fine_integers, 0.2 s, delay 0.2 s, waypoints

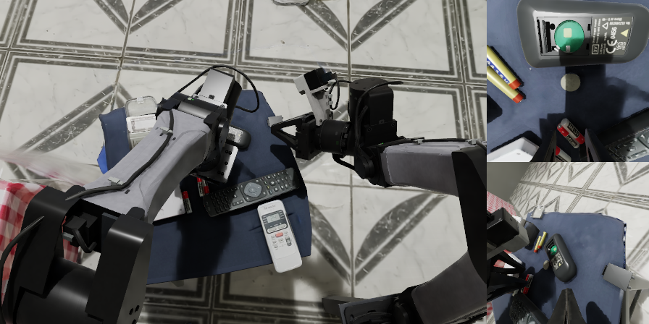R 364 -82 50, 46 75 -47, 43 -65 -62, 0. L 319 63 25, 7 4 -100, -48 -87 -6, 31. Camera 97 31 716, 31 -5 -95, -17 -98 0
36401,-8196,4997,-21478,-2565,-8121,0,31944,6284,2480,-29921,7695,-851,3120

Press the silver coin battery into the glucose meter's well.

36176,-7677,4975,-21191,-2718,-8013,0,31995,6287,2509,-29975,7561,-1006,3100
